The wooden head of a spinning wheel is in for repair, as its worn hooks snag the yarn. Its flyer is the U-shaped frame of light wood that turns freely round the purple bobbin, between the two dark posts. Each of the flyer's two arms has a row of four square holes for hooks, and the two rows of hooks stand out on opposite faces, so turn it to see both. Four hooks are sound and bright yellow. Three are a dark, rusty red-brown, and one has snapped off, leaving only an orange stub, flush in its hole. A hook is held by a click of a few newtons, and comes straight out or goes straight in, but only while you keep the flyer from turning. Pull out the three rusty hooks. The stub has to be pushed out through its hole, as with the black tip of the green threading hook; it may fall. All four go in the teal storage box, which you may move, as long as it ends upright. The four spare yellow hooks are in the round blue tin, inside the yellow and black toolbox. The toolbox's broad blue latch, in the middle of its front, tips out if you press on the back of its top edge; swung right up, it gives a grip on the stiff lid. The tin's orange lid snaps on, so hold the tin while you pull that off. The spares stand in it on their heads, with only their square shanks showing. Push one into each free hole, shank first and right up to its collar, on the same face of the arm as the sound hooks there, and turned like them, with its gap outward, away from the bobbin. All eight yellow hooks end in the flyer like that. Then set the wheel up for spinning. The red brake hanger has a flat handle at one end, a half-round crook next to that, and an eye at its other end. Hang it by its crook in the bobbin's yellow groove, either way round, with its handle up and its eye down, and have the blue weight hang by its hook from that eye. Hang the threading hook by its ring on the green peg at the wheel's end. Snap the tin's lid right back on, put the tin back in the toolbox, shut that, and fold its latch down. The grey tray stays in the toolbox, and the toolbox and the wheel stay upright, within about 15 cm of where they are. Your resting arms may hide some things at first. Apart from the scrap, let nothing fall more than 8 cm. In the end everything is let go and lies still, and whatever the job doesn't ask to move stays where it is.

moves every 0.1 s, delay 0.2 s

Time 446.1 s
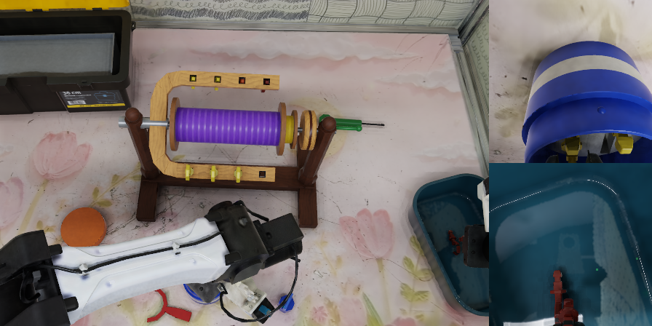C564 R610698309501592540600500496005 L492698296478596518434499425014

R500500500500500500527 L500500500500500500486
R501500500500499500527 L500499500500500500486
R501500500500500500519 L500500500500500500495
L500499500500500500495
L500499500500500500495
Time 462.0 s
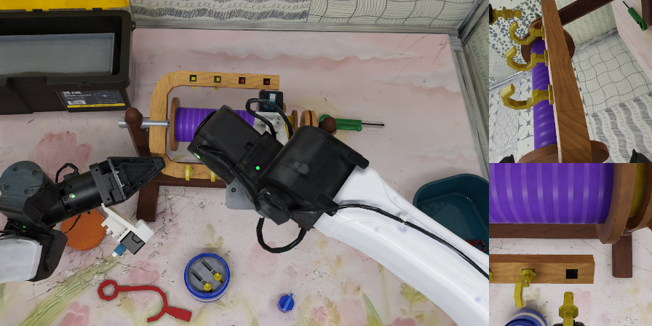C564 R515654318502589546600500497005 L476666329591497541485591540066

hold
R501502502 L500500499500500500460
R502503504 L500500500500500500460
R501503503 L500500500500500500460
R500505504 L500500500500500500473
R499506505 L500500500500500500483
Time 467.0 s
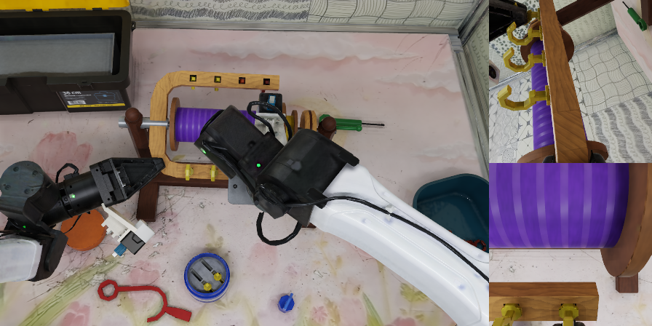C564 R515662323502589546600499497008 L476666329591497541485591539022

R498478491 L493493513485485492531
R499467487 L493489512482483490525
R500462484 L493489510480481489511
R504466473503501499500 L492492510478480489500
R508469463505501498500 L491497509476480489500
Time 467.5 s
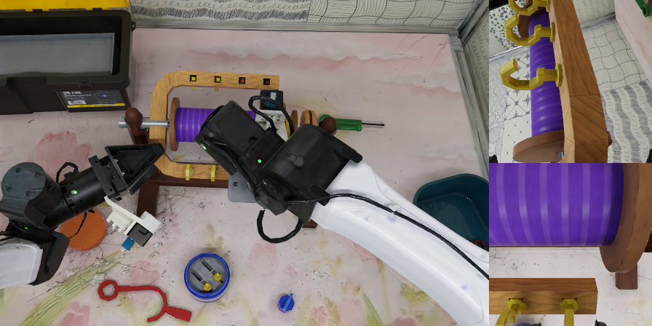C564 R515659322501589546600501497030 L476663333585496552488595528085

R514472456508502497500 L492501507476482492500
R520469455511503499500 L494503505478485494500
R522474466511505499500 L495505504482488497500
R520482482508506499500 L497503503484492502500
R516488495506506498500 L500499502485494506500
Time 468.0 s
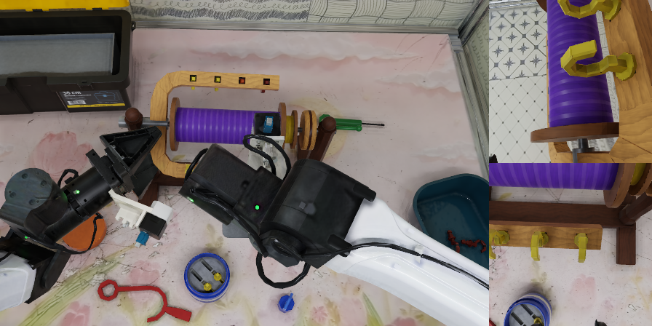C564 R514650308499587550600501501030 L476658333575499567495600506085

R513492499504504498500 L500493498486496509500
R511492499504503498500 L500489494487497510500
R510492499504502498500 L500487495487498512500
R510492499504502498500 L500487498486498514500
R508492498503501499500 L500489500485499516500
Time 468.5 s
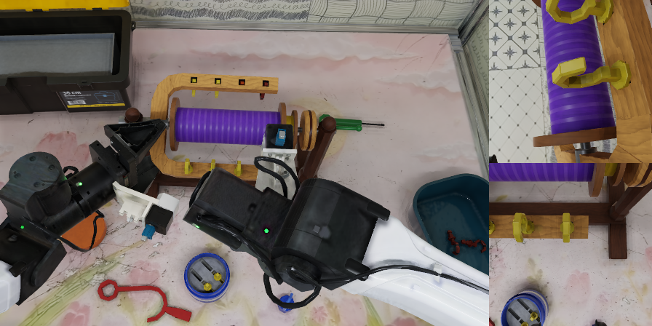C564 R516649305501585553600501497030 L477654333570515569488599490086

R506493498 L499490500484499517500
R503495499 L500487502485500515500
R501497500 L502486505486501514500
L501488511488501512500
L500488516490501510500
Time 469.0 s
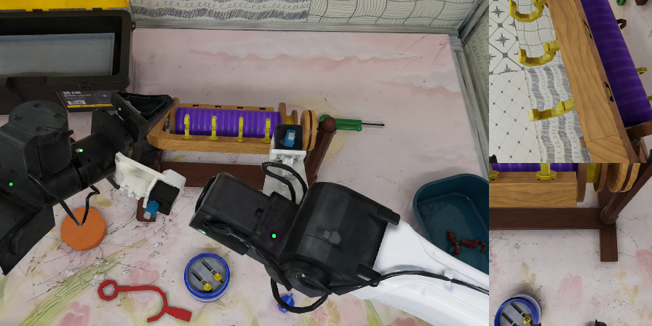C564 R518647305503583555600500496030 L479643335566536566474593476086

R498499500 L499491521492500509500
R498499500 L498493525493500508500
R498499500 L496497527494500507500
L495500527495500506500
L495505525495500505500
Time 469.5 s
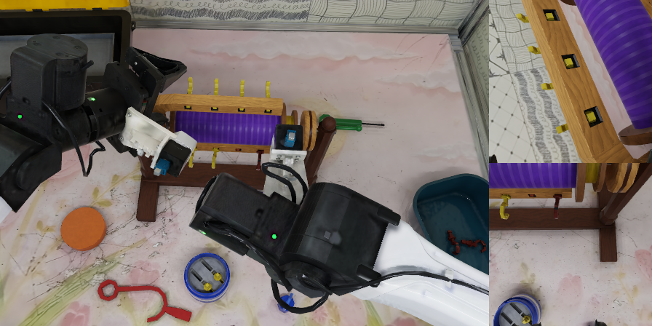C564 R518647305503583555600499496030 L482636344563549560464587466086

L496508522495500504500
L496510520495500503500
L496511518496500503500
L496511516497501503500
L496512513497501503500
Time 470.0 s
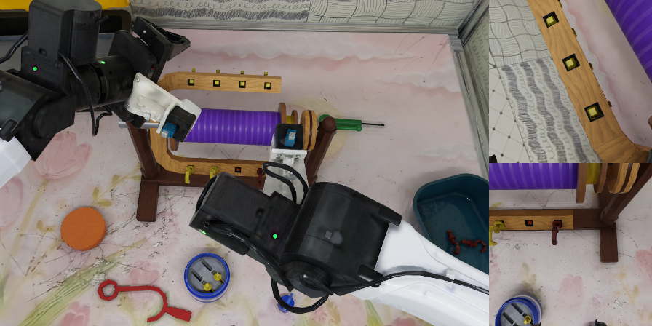C564 R518646305502583555600500496030 L482638354559556559460583461086

L496511511497501502500
L496511509497501502500
L496511508497500501500
L496511507
L496508505
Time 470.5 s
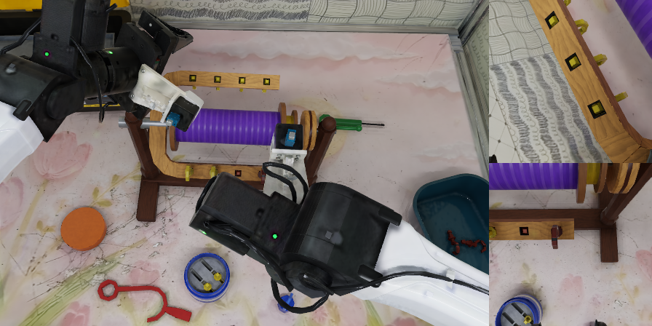C564 R518646305502583555600500496030 L482641358558559557457581460086

L496506504
L490496498
L486489494
L483485491
L483480488
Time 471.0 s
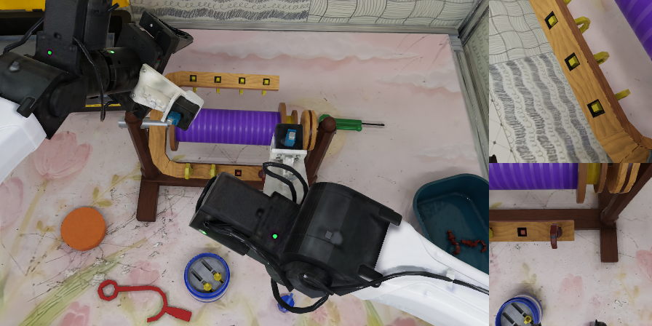C564 R518646305502583555600500496030 L481642359557560556457580458086

L485478486
L487477485
L489479487
L490482488
L490484489
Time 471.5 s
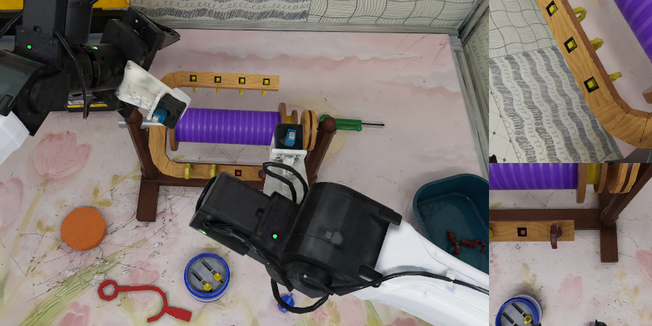C564 R518646305502583555600500496030 L477638357556561556457579457086

L490485490
L490483490
L491484491
L492486492
L494488492
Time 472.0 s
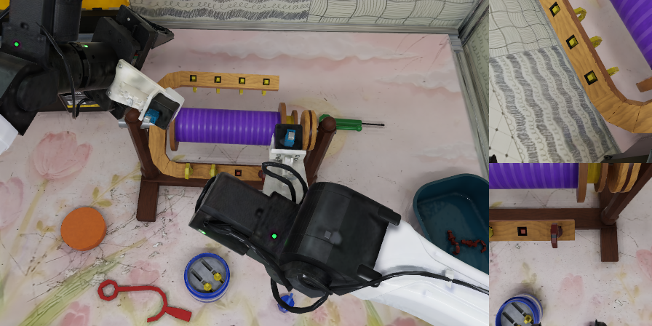C564 R518646305502583555600500496030 L476636355556561556457579457086

L494490493
L495489494
L495489494
L496490495
L498493497
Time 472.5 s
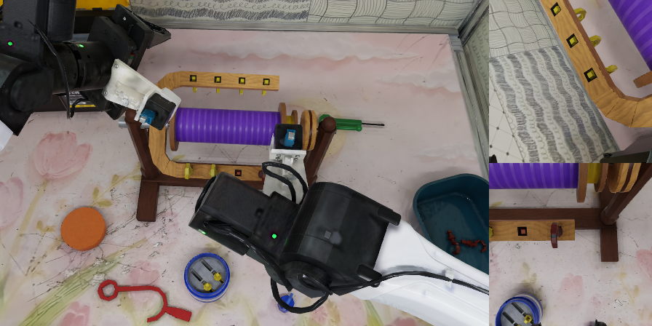C564 R518646305502583555600500496030 L475635354556561556457579457086

L500498499
hold
L500503500
L500503501
L500503501
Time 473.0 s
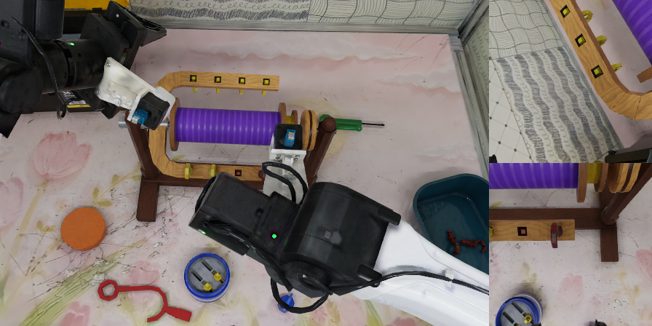C564 R518646305502583555600500496030 L474632353558560556457580458086

L500503501
L499503501
L500502501
L500503501
L500503500
L500503501
R500501500503496502500 L502508486495501502470
R500501500507492503500 L504513472490501504470
R501501499508491504500 L504514467489502504484
R500496500510490506500 L504515459487501504500
R498493503512490507500 L503517455485501505500
R498495504513489506500 L503520451483500505500
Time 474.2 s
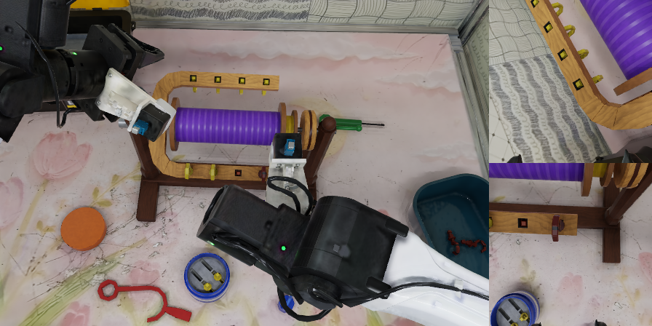C564 R519648303498582557600501503030 L475634347557565551455576454057

R497495505511491505500 L502517463487499505500
R497494506512491505500 L501519463486499505500
R496494506513490506500 L501519461486499506500
R497495504514489506500 L502521454484500506500
R497492504512491506500 L501516463487499505500
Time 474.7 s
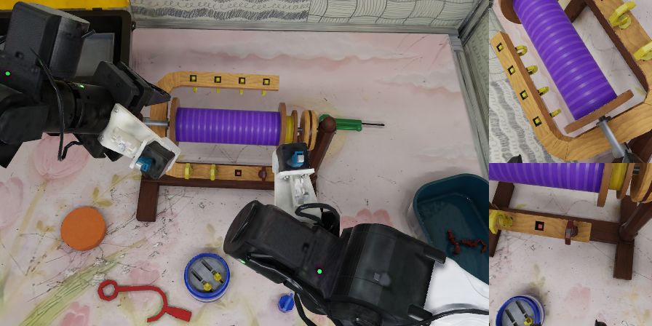C564 R519649303486576563599506515030 L477639333556574538451567444057

R495490505512491507500 L501518464487498506500
R495492505513490507500 L502523464486498508500
R496495504513489507500 L504529457484499509500
R496493504511492506500 L501523467487499507500
R494491504511491508500 L501524470488498508500
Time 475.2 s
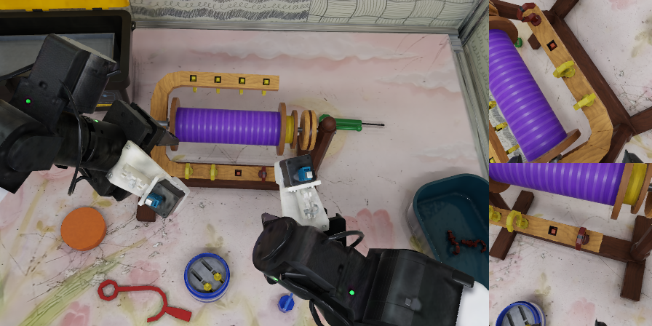C564 R519649303473567569595508529030 L480645319552582525446554436057

R493493504511489508500 L503526471489498509500
R495495502512488508500 L506533465487499511500
R495491503510491508500 L503526473490499509500
R493490503510490508500 L503529478491498510500
R492491503511489508500 L505533480491498511500
